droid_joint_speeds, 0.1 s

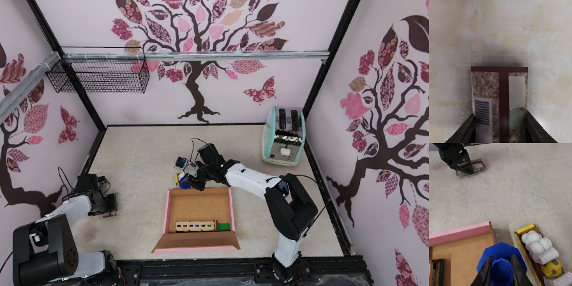R joints 39 102 68 -15 -29 -28, 310 47 131, 17 75 -65, 98 -21 1, 22. L joints 18 79 34 -24 2 5, 262 380 16, 37 8 -93, 23 -97 0, 50. Camera -143 -54 879, 65 -2 -76, -3 -100 0

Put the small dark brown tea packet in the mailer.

[0.26, -0.10, -0.13, -0.07, -0.09, -0.12, 0.90, 0.00, 0.00, 0.00, 0.00, 0.00, 0.00, 0.59]
